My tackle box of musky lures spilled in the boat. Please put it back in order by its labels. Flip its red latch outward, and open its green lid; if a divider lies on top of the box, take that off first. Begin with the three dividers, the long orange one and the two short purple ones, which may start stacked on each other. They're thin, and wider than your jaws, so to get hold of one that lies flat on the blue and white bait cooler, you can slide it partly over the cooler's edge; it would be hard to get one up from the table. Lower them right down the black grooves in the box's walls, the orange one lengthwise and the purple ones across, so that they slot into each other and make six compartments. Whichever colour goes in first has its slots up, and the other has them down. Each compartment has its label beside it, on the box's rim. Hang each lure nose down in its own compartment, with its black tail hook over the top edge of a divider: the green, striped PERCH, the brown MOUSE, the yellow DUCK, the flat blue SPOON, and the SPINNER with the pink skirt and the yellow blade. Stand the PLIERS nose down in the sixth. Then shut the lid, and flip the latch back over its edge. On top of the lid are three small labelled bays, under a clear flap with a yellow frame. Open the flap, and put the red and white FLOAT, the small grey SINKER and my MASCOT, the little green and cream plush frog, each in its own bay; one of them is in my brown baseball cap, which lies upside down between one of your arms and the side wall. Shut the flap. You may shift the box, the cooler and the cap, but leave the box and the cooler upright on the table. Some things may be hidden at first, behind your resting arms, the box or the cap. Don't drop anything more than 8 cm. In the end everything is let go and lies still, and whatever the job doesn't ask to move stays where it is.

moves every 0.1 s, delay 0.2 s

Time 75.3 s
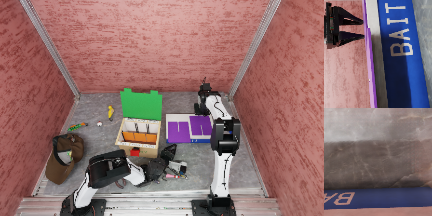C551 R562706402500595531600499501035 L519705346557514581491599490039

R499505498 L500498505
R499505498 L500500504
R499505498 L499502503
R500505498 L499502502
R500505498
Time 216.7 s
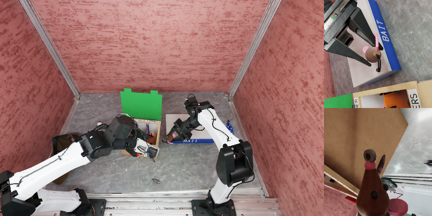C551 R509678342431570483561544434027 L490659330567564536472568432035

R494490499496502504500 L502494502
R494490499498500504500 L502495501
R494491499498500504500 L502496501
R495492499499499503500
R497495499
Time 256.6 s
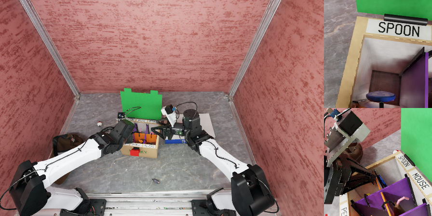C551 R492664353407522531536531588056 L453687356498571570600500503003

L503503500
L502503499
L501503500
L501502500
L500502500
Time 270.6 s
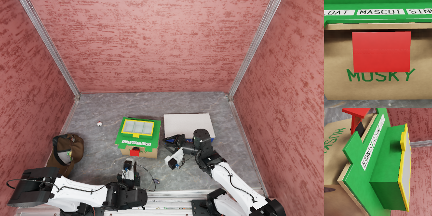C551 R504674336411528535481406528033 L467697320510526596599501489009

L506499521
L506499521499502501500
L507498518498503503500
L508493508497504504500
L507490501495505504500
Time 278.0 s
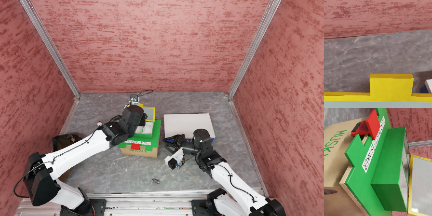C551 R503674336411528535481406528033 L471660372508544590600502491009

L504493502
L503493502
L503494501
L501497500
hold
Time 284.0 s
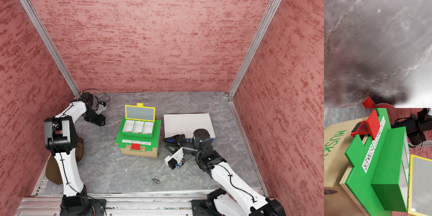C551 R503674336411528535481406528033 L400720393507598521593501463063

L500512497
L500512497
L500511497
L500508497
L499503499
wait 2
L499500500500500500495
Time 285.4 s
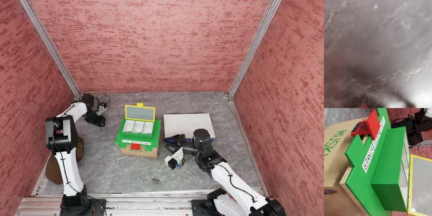C551 R503674336411528535481406528033 L400723392507598519593500462048

L500500499499500500490
L500500500500500500490
L500500500500500500490
L500500500500500500490
L500500500500500500490
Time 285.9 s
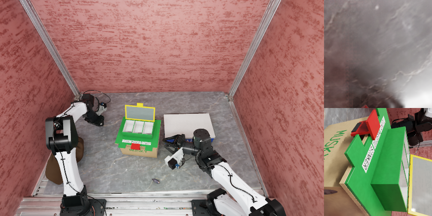C551 R503674336411528535481406528033 L400723392507598519593501462030

L500500500500500500495
L500500500500500500495
L500492501502500500495
L500484502504500500505
L505467498505496497500
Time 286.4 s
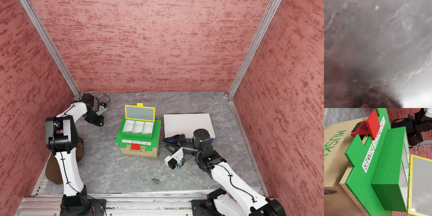C551 R503674336411528535481406528033 L400723392507598519593501462029

L510450493507493493500
L521433481505489488500
L529422471504486484500
L537421464503492486500
L544426459502500488500
L549432458503513493500
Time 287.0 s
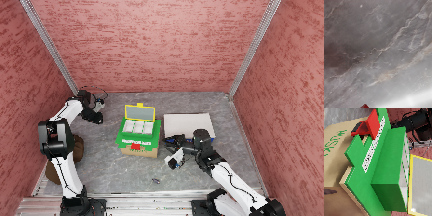C551 R503674336411528535481406528033 L406704386517596523595490471029

L550435458505522497500
L549435459509533502500
L549432461514541504500
L553433461518549505500
L556438460520555505500
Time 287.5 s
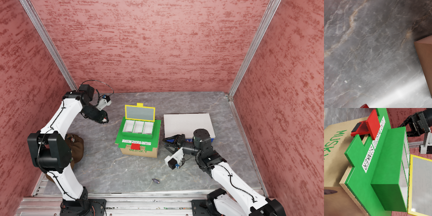C551 R503674336411528535481406528033 L426683372527594520582488445029

L563451465520556501500
L568462469519555496500
L559478478513542493500
L548487486509531491500
L528492494506517493500
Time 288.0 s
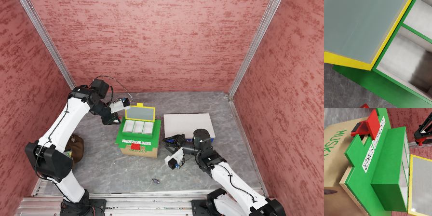C551 R503674336411528535481406528033 L451668361540591515530503405029

L515493500505509495500
L508491502505505496500
L506490502505503497500
L506491502505502497500
L505491502504502497500
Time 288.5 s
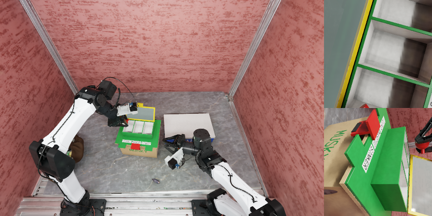C551 R503674336411528535481406528033 L457668359545589510517503401029

L504491502504501497500
L503492501503501498500
L502493501503500499500
L501494500
L500496499
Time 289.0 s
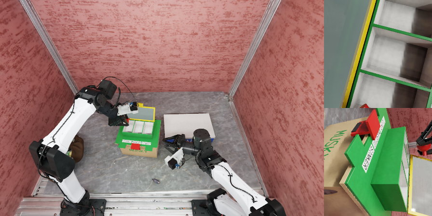C551 R503674336411528535481406528033 L458667360547588512515505401029

L499496499
L498497498
L498497499
L499499499
hold
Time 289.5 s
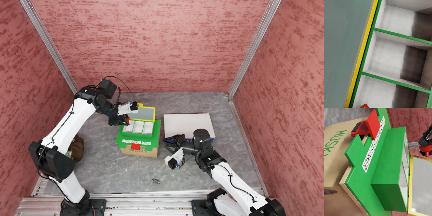C551 R503674336411528535481406528033 L459666360547587513515507401029

L499502500
L499502500
L499502500
L499502500
L499502500
L499502500
L499502500
L499502500
L501503500
L502504500
L504506498500501500500
L506508497
L505509498
L504507501
L502509502
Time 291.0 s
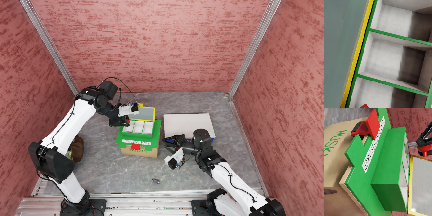C551 R503674336411528535481406528033 L460668359547587512514506401029

L501513502
L501516501
L501517502
L501513502
L501510502
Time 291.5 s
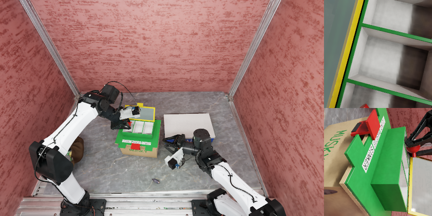C551 R503674336411528535481406528033 L460675358547588511514505401029

L501505502
L500504501
L500504501
L499503500
L499503500
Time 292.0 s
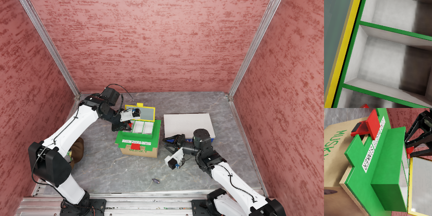C551 R503674336411528535481406528033 L460676359548587513514508401029

L499503499
L499503499
L498503499
L498502499
L498502499
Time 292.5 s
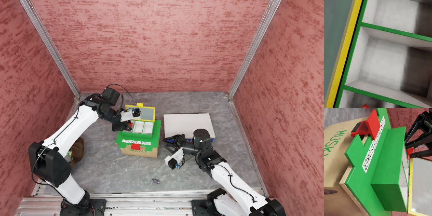C551 R503674336411528535481406528033 L460676359548586514514508401029

L498502499
L498502498
L498502499
R501504499492502499519 L499502499498500501514
R501508498483504498519 L499502499498500501511
R502510495471508498511 L499500498498500501507
R502514493462512497500 L498498499
R504519487456515495500 L497486498
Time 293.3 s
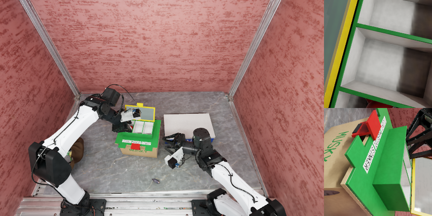C551 R504674336412532534482409538051 L461676358548587513513507401041

R505523481453516493500 L496475497498500502500
R507530475453517489500 L491465500499497501500
R509534470454516486500 L487461504500494500500
R510541463456514480500 L464472503499481501500
R511545459458512475500 L445481503497469502500
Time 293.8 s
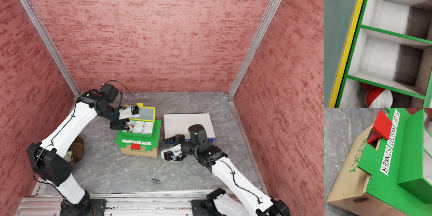C551 R503678330419553526485439578051 L458667358546588514516507402041

R512549455461508468500 L429489496496458502500
R515551452464505463500 L423487491498453501500
R515544459472502465500 L424489483500449501500
R515536465479500469500 L425491481502447500500
R514522478488501480500 L428496477503445500500
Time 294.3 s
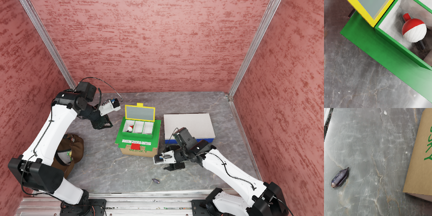C551 R503693315444583498476486596051 L431664354530591528562504422041

R512512487493501488500 L429498476504444499500
R511506493497502493500 L432500471506442499500
R508504495498501495500 L433502467508441499500
R506503496498501496500 L438504461510439499500
R505502496498500497500 L441505457511438500500
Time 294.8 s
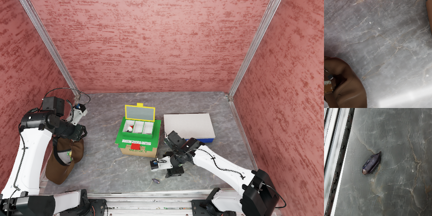C551 R505698311456590491475498597051 L402666337502592539599504485041

R504502496498500497500 L453505465511447500500
R502502497 L464504473511456500500
R501501498 L478499490509473501500
L486495501507486501500
L491492508506494502500
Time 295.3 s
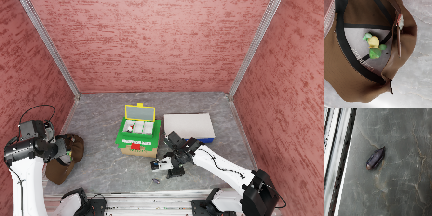C551 R507698310459591489475500597051 L387671319477590538588502548041

L492492509506497502500
L494492509506498502500
L494493509505499502500
L496494508504500502500
L497495506503500502500
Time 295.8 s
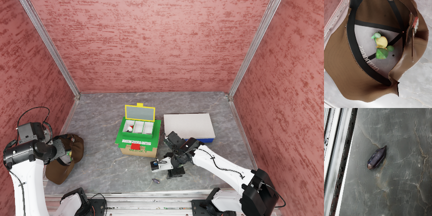C551 R507699310460591489475501597051 L386671320475588539585501553041

L498496503
L499497502
hold
hold
hold
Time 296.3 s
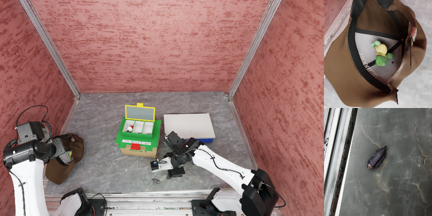C551 R507699310459591489475501597051 L385670321474587541585501553041

R494506503501505495500
R488512505502510489500
R473522503504519482500
R462528502506527478500
R463529501507528481500
R469527503508528486500
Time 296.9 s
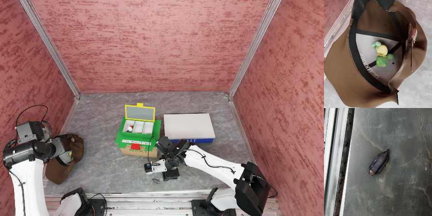C551 R500704307475596491483504598051 L385669321473587542585501553041

R485522507507522492500
R494519509505515496500
R499519509504509498500
R501523506502505497500
R505529503500503496500
